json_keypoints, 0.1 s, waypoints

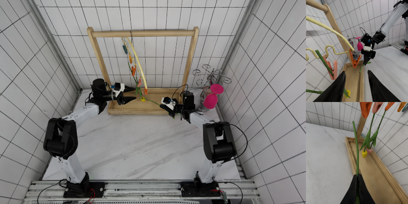R 428 -114 171, 44 84 -33, 89 -34 31, 3. L 420 51 295, 12 -99 -2, -94 -11 -32, 50. Camera -134 -53 879, 64 0 -76, -1 -100 0
{"right": {"points": [375.4, -214.4, 210.3, 417.5, -110.0, 167.1, 438.2, -117.9, 174.4]}, "left": {"points": [404.7, 170.1, 297.0, 386.9, 47.1, 283.8, 452.2, 54.9, 306.3]}}

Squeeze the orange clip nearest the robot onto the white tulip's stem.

{"right": {"points": [392.5, -196.7, 208.9, 427.2, -86.2, 176.0, 445.6, -92.3, 181.0]}, "left": {"points": [404.1, 165.9, 299.4, 388.0, 42.7, 286.4, 452.5, 51.3, 310.4]}}
